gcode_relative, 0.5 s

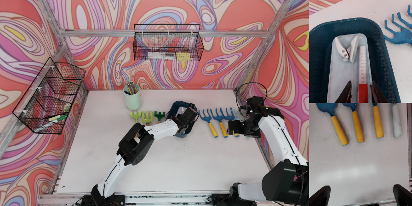R 277 -356 176, 22 -4 -97, -18 -98 0, 96. L 423 -126 73, 65 -30 -69, -50 -86 -10, 31. Camera -123 67 899, 64 -1 -77, -1 -100 0

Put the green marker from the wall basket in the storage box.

T1 G91 G1 X0.0 Y0.0 Z0.0 A0.0 B0.0 C0.0 S96.2
T2 G91 G1 X-25.8 Y100.6 Z80.9 A9.2 B4.6 C-4.1 S31.1
